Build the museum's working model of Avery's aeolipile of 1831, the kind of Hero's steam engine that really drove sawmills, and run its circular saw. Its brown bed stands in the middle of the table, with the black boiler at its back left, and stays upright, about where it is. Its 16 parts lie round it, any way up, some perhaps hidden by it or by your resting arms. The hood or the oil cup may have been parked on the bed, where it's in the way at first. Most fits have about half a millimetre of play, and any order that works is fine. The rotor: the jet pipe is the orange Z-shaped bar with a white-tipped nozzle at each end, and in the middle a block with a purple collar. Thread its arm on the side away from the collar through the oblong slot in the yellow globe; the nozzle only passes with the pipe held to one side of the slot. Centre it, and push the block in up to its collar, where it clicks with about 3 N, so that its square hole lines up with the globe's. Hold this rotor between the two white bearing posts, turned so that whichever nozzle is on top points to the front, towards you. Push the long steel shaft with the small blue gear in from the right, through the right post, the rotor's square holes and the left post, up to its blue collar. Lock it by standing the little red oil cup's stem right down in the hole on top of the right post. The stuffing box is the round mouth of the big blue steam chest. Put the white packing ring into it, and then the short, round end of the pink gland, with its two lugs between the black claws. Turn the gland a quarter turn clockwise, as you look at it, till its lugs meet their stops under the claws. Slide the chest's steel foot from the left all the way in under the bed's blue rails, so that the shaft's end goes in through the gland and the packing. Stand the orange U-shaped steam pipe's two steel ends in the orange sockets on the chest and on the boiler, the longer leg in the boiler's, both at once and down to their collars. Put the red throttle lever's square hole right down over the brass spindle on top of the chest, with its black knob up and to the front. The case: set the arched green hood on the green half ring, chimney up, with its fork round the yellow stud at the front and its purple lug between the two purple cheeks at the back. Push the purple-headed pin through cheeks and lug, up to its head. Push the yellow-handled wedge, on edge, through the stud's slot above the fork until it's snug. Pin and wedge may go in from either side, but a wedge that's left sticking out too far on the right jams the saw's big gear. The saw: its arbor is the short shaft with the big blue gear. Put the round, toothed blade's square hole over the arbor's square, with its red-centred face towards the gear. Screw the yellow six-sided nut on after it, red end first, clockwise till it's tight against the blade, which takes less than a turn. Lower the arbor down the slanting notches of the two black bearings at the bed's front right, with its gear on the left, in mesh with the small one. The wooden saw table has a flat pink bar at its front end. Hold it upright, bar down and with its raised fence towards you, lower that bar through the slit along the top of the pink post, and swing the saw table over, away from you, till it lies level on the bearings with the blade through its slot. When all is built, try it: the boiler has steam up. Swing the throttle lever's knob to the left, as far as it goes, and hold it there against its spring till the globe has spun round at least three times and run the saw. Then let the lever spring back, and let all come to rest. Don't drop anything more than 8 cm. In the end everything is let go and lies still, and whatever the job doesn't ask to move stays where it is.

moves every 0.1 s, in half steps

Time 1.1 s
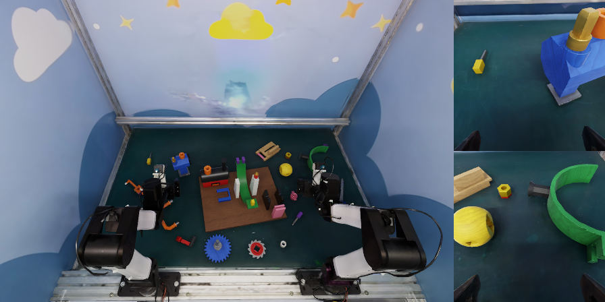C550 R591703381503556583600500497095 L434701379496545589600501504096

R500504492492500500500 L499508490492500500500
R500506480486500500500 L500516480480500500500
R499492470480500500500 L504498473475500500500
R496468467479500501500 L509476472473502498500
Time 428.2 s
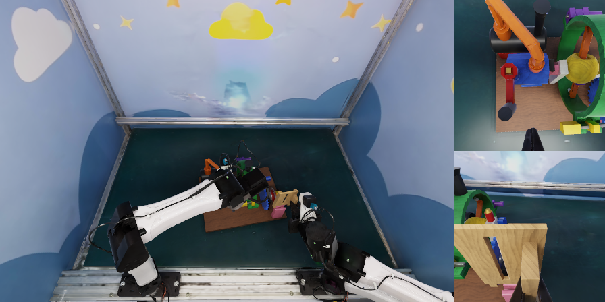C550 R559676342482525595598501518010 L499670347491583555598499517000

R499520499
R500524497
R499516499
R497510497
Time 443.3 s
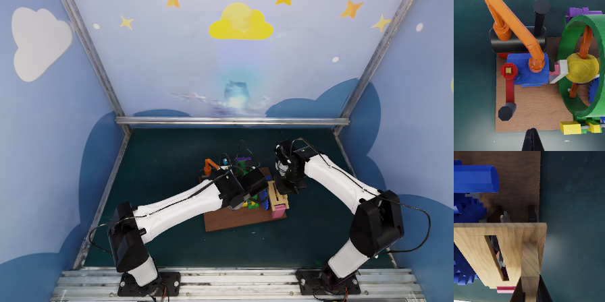C550 R556689357499600508598500519010 L499670347491583555598499517000

R493492501
R494492503
R494492503
R494492503
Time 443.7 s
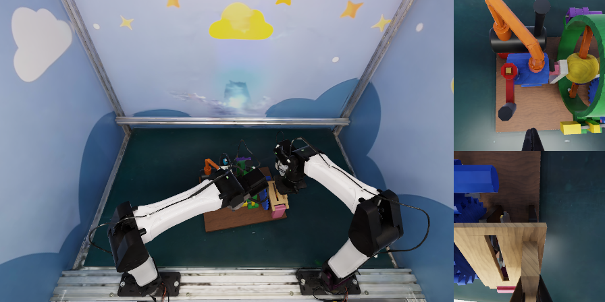C550 R556689357499600508598500519010 L499670347491583555598499517000

R496494501
R496494504
R496494504
R496494504
R496494504
R496496504
R499496504
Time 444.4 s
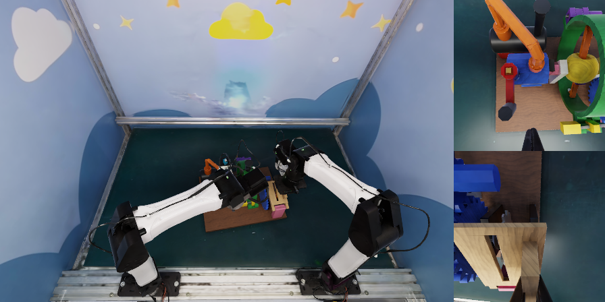C550 R556689357498600507598500519010 L499670347491583555598499517000

R499496504
R499496504
R499496504
R499496504
R499496504
R499498504
R499498504
R499498504
R499498504
R499498504
R499498504
R500498497497500500491
R501500490490500499491
R503502489483500497491
R503506486473500496491
R500500500500500500491
R500500500500500500491
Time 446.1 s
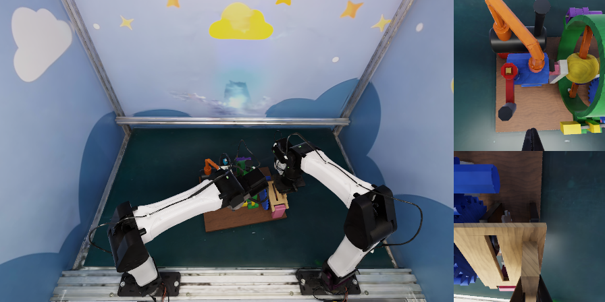C550 R555689357500600503598500519010 L499670347491583555598499517000

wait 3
R503502497497500500491
R503502494
R503504492490500499491
R506506489484500496491
R506508486475500494491
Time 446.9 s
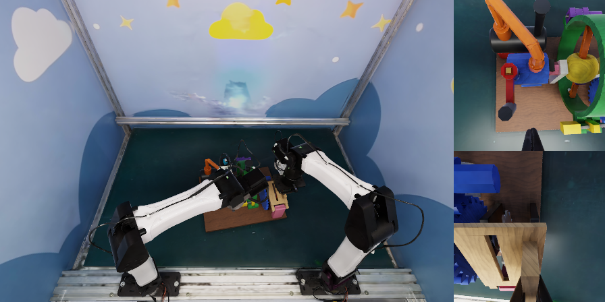C550 R555689358500600503598500519010 L499670347491583555598499517000

R507510482465500493491
R506512483459500493491
R504512482455498494491
R504512484459500495491
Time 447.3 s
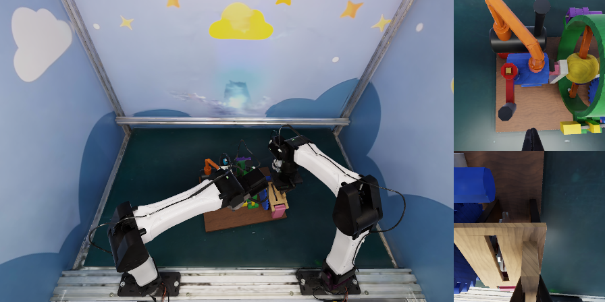C550 R555691359504599489598499519010 L499670347491583555598499517000

R503510486466500497491
R503508489473500498491
R501508493479498498491
R500508497483500500491
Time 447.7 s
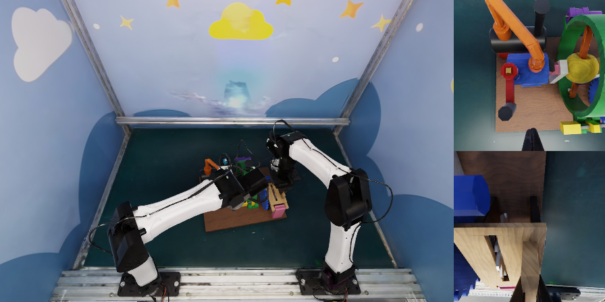C550 R555692359505598480598499520010 L499670347491583555598499517000

R500508500487500501491
R501508499490500501491
R501506499490500501491
R500506497493500501491
R500506497493500501491
R501506499493500501491
R501506499493500501491
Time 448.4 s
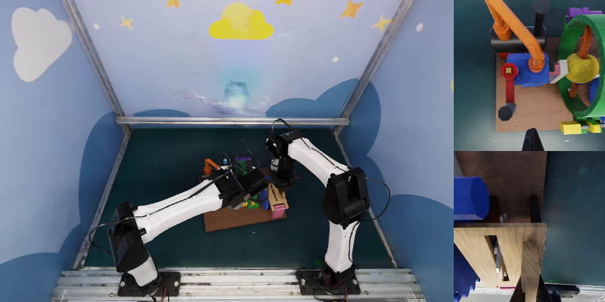C550 R555692359505597478598499520010 L499670347491583555598499517000

R500506497493500501491
R500506497
R500504497
R500504497
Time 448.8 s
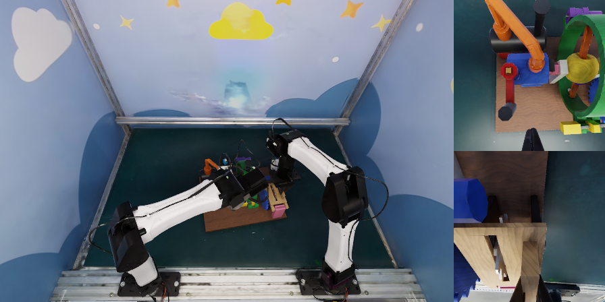C550 R555692359505597477598500520010 L499670347491583555598499517000

R500504497
R500504497
R501504499
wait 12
R501500499 L503504506501500496500
L506506511
R501498499499500499514 L500518517
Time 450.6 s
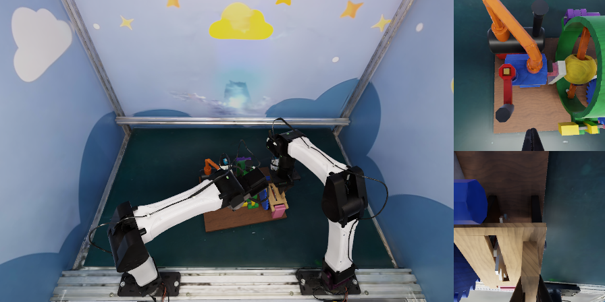C550 R555693359504597476598500520010 L500670348492582556598498518000

R501498499499500499514 L494530523
R503492497499500499512 L486540523
R503480497 L487540521499500501500
R500462506506498503500 L493528518
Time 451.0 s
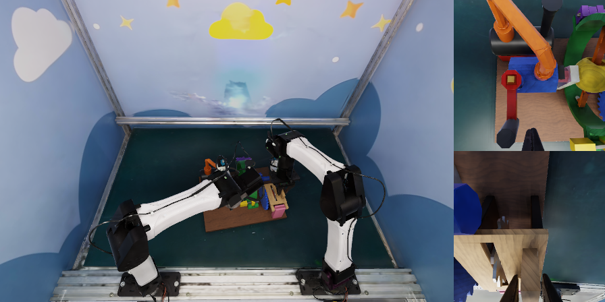C550 R555694359505596474598500520022 L497676351489582556598500519000

R499452513510494507500 L498518516
R497444525525486517500 L501512510
R498442535538480524500 L501510504
R508432531556470534500 L501508501
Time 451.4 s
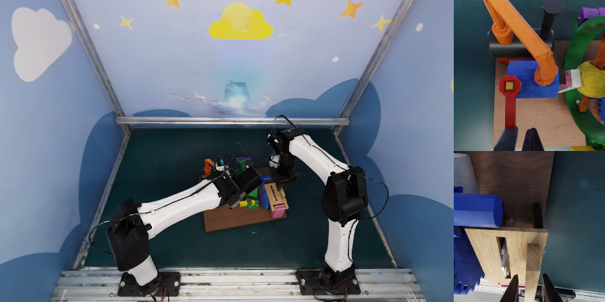C550 R554690363500598482597504526022 L497677352490582556598499519000

R517420528573462540500 L500508500
R528420509580456539500 L499508499
R533422502586452536500 L499504499
R534444486575458525500
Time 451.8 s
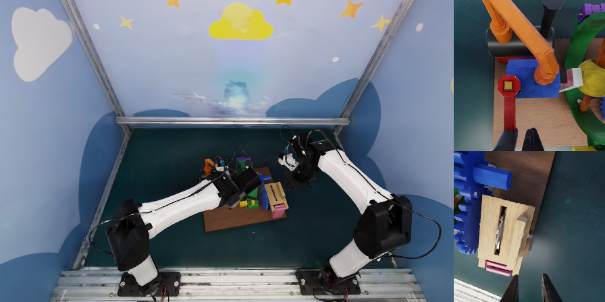C550 R562682358484598511589509544022 L497678352490583556598499519000

R536458476561464516500
R523466486548472509500
R513470499541478507500
R501474510531484506500
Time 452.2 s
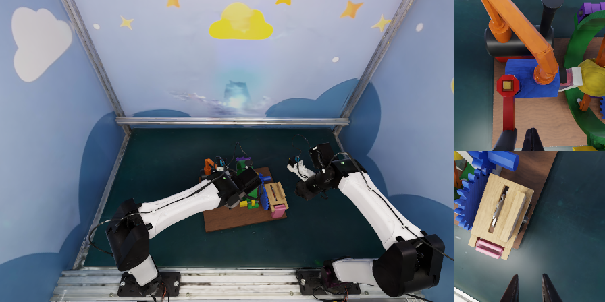C550 R567680353478594526583504556022 L497678352491583555598499518000

R497476514524490507500
R494476514520494506500
R494478511517498506500
R496478510516498504500
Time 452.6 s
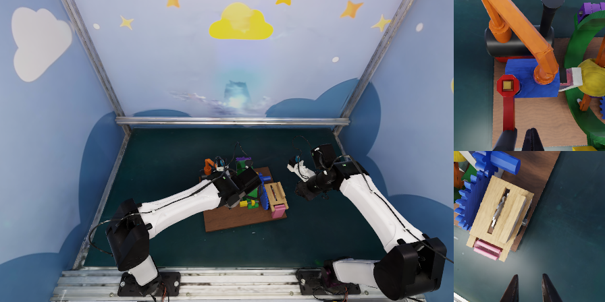C550 R567679354477593528581502558022 L497678352491583555598499518000

R494478508516498504500
R496478507513498504500
R497486506508500503500
R499494504
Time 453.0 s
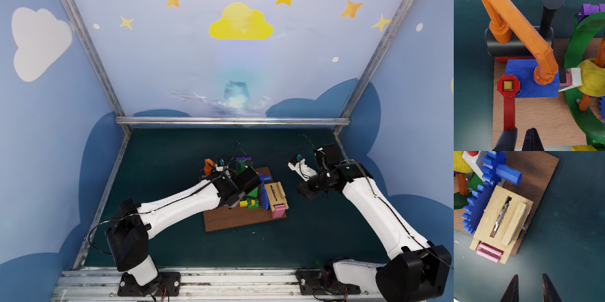C550 R566676355475591534581500559022 L497678352491583556598499518000

hold
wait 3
L501500501501502499500
L503500503500506497500
L501498501501518496500
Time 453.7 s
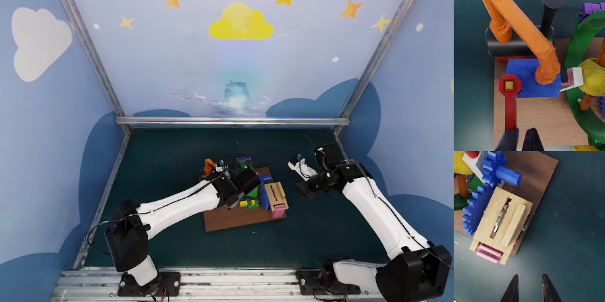C550 R566676355475591534581500559022 L496678352492583556599499517000

L504494501503528494500
L503494497503542494500
L503492497503552494500
L500494497503558497500
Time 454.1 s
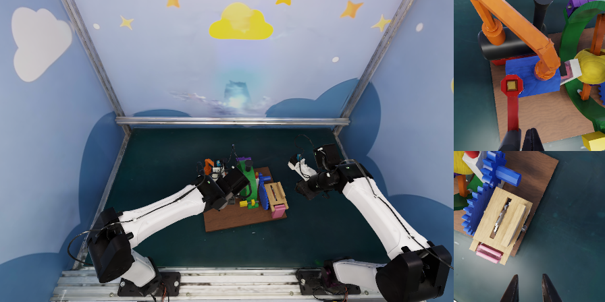C550 R566676355475591534581500559022 L493678351503583556600496500000

L499496496501562499500
L500496497503566500500
L500498497503568500500
L501498499503568500500
